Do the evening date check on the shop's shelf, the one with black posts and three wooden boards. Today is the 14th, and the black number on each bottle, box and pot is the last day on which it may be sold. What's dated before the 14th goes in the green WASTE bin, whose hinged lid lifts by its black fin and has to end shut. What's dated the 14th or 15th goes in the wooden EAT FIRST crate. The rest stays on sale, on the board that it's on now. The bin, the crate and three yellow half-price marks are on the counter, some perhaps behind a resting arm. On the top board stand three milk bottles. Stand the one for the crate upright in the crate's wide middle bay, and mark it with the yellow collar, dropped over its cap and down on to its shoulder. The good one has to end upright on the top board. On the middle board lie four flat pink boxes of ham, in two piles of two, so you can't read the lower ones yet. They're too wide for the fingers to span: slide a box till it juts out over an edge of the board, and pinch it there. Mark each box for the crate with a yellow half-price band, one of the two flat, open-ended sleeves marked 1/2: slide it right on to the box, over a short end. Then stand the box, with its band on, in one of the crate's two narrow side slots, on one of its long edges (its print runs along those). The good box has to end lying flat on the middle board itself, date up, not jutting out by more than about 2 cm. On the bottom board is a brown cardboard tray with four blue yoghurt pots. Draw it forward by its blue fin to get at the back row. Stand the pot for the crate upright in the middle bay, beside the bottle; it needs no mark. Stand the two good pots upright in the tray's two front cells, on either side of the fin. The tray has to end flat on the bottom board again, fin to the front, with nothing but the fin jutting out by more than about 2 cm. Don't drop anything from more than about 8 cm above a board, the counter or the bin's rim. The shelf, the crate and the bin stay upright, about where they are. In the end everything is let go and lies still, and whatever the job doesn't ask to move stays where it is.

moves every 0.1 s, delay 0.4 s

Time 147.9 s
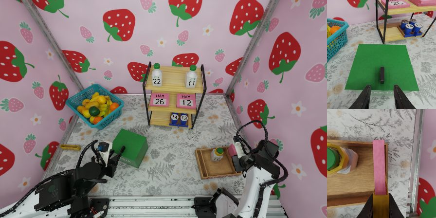C550 R593671310513589544598481510017 L448653311532546582593498464033

R501504498496499508490
R501504499496499507490
R502505499496499507490
R502506499495499506490
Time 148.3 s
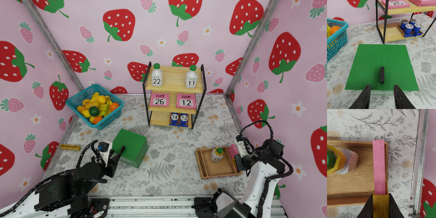C550 R594672310506591542599488510017 L448653311532546582593498464033

R503506499495499506490
R502504499495499505490
R500503497497499503490
R498502496498499502490
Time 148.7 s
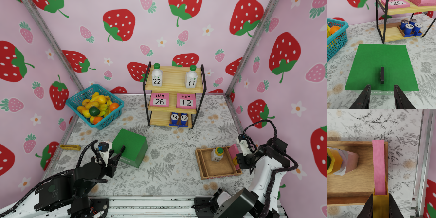C550 R596673311501592539599494510017 L448653311532546582593498464033

R497501495
R497501495
R497501495
R497501495
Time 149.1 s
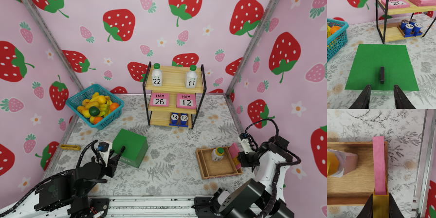C550 R597674312498593536600499510017 L448653311532546582593498464033

R497501496
R496501497
R496501498
R496501498
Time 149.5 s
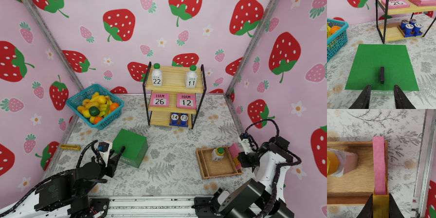C550 R597674312497593536599499510017 L448653311532546582593498464033

R497501498
R497501499
R498501499
hold
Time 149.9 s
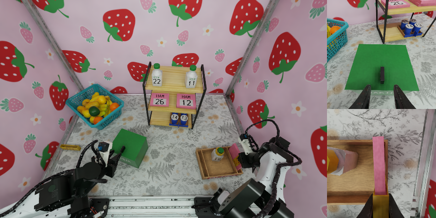C550 R597674311497594535599499511017 L448653311532546582593498464033

hold
hold
hold
hold
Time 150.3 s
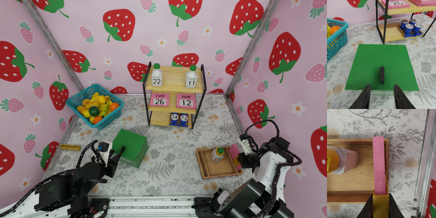C550 R597674311497594535599499511017 L448653311532546582593498464033

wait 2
R499500500500500500519 L507503507502502499500
R499500500500500500519 L513506513503504497500
R499500500500500500516 L514514517503503498500
L513525516501503501500
R498491497499500501500 L510528513500503502500
R497483494 L508524511500503502500
R497478494499500501500 L506518508500503501500
R500477496 L506512505
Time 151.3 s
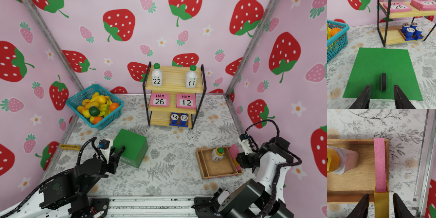C550 R597674311497594535599499511034 L449654316532544584594497466033

R500482497 L506508502
R500486497 L505508500
R500488498 L504509499
R501489498 L503509499
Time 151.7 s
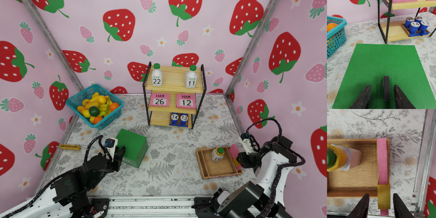C550 R596669310497594535599499511034 L449660319531546583594499466033

R501489499 L502510498
R502490499500499500500 L502508499
R502490500 L501505499
R502493500
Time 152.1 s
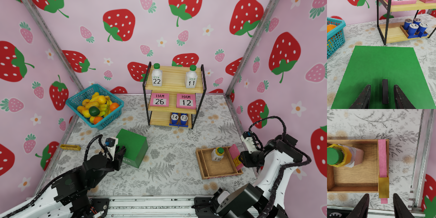C550 R596665309496594534599500511034 L450660320532545583594498465033

R501496501
R501498501
R501499501
R502499501
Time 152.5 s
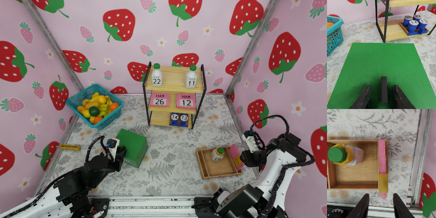C550 R596662309497594534599500511034 L451662319533546583593499464033

R502499502
R502499502
R501499502
hold
hold
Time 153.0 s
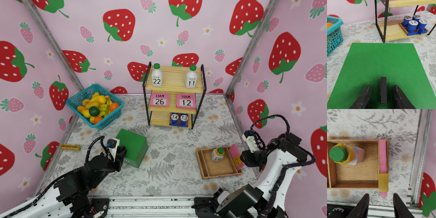C550 R596662309496594534599500511034 L451662319533546583593499464033

hold
L500500500500499500495
L500500500500499500495
L499500500500499500495
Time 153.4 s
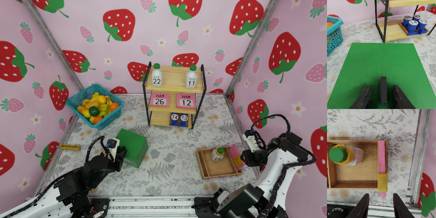C550 R597662309496594534599500511034 L451662319533546583593499464033

L499500501500499500495
L499500501500499500495
L499499501500499500495
L499500501500499500495
L499500500500499500495
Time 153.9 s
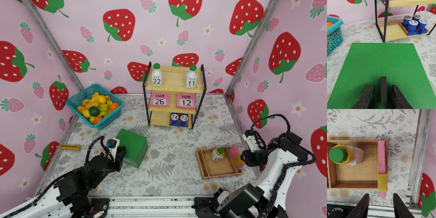C550 R597662309496594534599500511034 L451662319533546583593499464026

L499500500500499500495
L500500500500500500495
L500500500500500500495
L501500500500500500495
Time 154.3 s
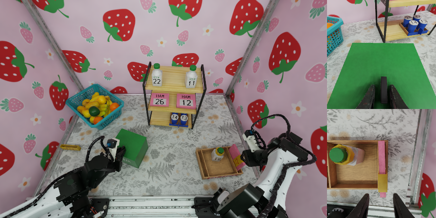C550 R597662309496594534599500511034 L450662320532546583593499464020

L501500500500500500495
L500500500499500500495
L500500500500500500495
L499500500500500500495
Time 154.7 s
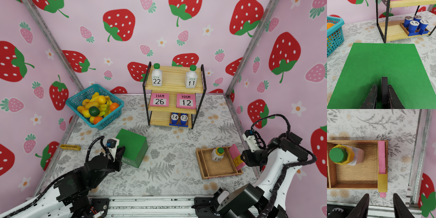C550 R597662309496594534599500511034 L450662320532546583593499465014

L500500500500500500495
L499500500500500500495
L500500500500500500509
hold
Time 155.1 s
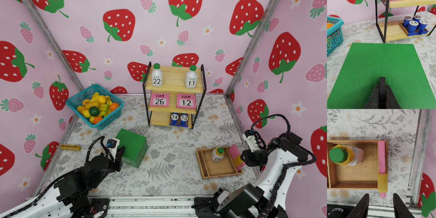C550 R597662309496594534599500511034 L451662319532546583593499464009

hold
hold
R500498504503498496500 L499500498494501503500
R500495509505495492500 L498501496489501506500
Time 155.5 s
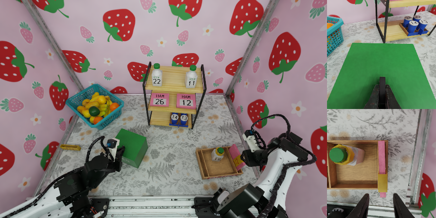C550 R597662309496594534599500511034 L451662319532546583593499464009

R499492515509492487500 L499495497484502508500
R496490520511488483500 L500490498482502508500
R494490522512486481500 L501485500481502508500
R494490524513486480500 L502482502481503508500
R494489525513486479500 L503479505481503507500
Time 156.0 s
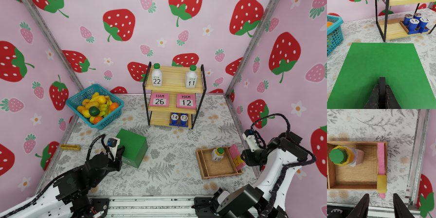C550 R597661310498593536599497513034 L451661319531550581593500464009

R495488526514486478500 L504478507482502507500
R495486528516487477505 L504479508482503507500
R495485530517488477505 L505477510483503507500
R493484532518488477507 L506478512484503506500
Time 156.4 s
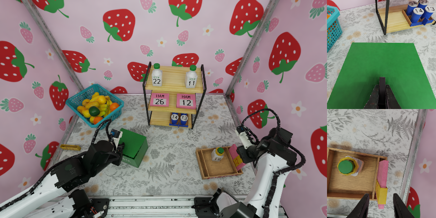C550 R592657317505588548594480527034 L451656321526567570593501464009

R493481535519489477505 L506478514484503506500
R491480537521490477508 L507479516485503506500
R490478538522490477505 L507480517484503506500
R487477540524491477509 L507482517485503506500
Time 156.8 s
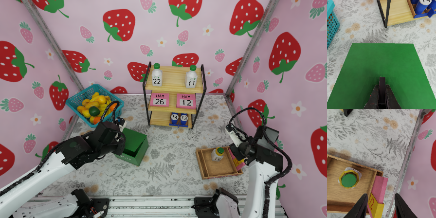C550 R585654325510577563581458540041 L453650326519583553594501465009

R485475541526492477506 L507484517485503505500
R493477532521497483500 L503488508490503503500
R492475530522498484508 L502490507491502503500
R487473531523497484508 L502491507491502503500
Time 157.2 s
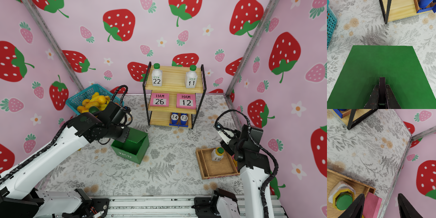C550 R577652334510566575565439545051 L456645334513592537594501465009

R486480527520497486500 L503492508492502503500
R482482525520497486508 L505494512495502501500
R479479525522497485508 L506493514496501500500
R479479522520497487500 L506493514
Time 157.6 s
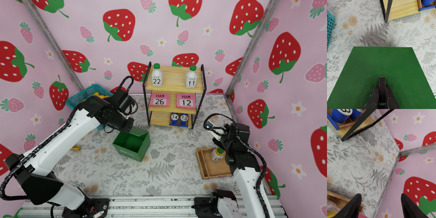C550 R570650342510552585550424541061 L458643339509596527594501465009

R478478519521497487508 L504495510
R476475517522496487508 L501496502
R477477514521497488500 L499496498
R475476512521496488507 L499496499
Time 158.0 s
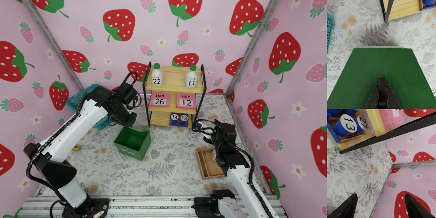C550 R559651348504543590536415539069 L461642344507597523594501465009

R473474511522496488507 L499496498
R477474509521497490500 L499496499
R475475510521496490500 L499496499
R473474511522495490500 L499497499
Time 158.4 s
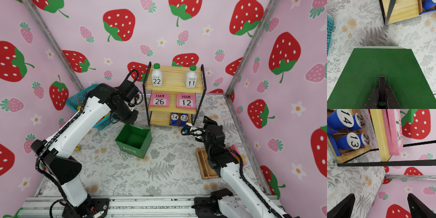C550 R549651352500533594521408532079 L461642345508597523594501466009

R479476509520497493500 L500498499
R483480516517497495500
R488483525515497497500
R493488535511499499500
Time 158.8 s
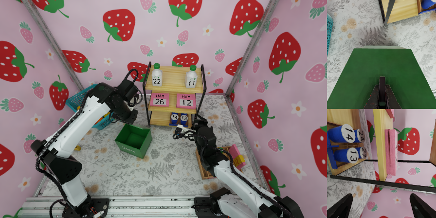C550 R538650355492523597505403524083 L461641345508597522594500465009

R498485541510500501500
R503474532512502504500
R505471530512502505500
R505473527511502504500
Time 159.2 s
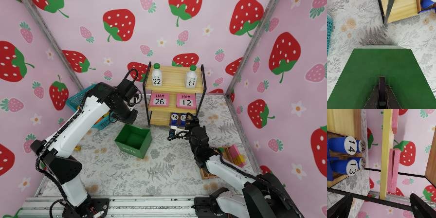C550 R531656361487523596495403522083 L461641345508597522593500464009

R506475529510502503500
R505477522510502503500
R505478518510502503500
R505478516510502503500
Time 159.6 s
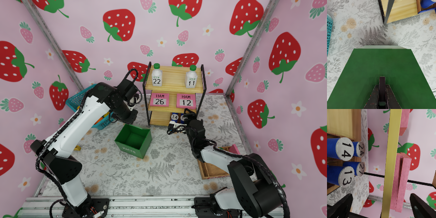C550 R532656371487522597495402521083 L461641345508597522593500464009

R505477517510502503500
R505476515510503503500
R505476514510503503500
R505477513510503502500
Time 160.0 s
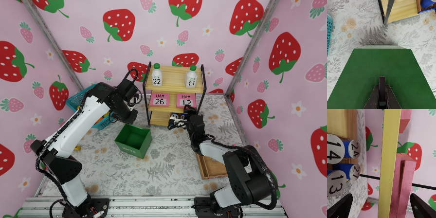C550 R532657376487522597495402522083 L461641345508597522593500464009

R506478514510503502500
R506478513510503502500
R506477510510502503500
R505477507510502503500
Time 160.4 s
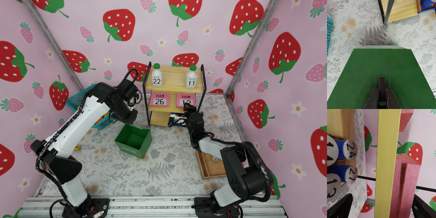C550 R533656380487522597496402521083 L461641345508597522593500464009

R504476505510502503500
R504476505510503503500
R504477505509503502500
R504477505509503502500
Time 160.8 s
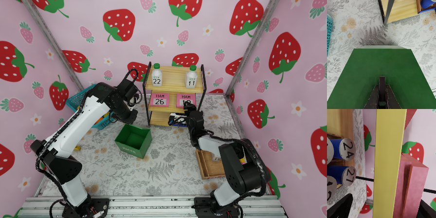C550 R533657382487522597496402521083 L461641345508597522593500464009

R504479504509503502500
R504483503507502502500
R504487502505502501500
R503492501503502501500
